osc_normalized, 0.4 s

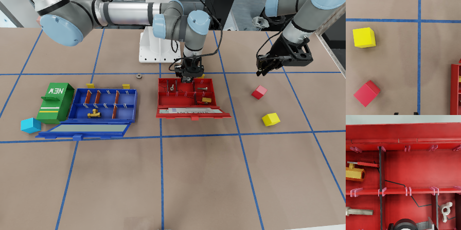R 320 136 90, 0 0 -100, -3 -100 0, 52. L 386 448 218, 0 0 -100, -1 -100 0, 24. Camera 803 7 704, -41 7 -91, 5 100 5

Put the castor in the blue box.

[0.074, -0.174, -0.043, 0.000, 0.000, 0.000, 0.73, 0.000, 0.000, 0.000, 0.000, 0.000, 0.000, 0.46]
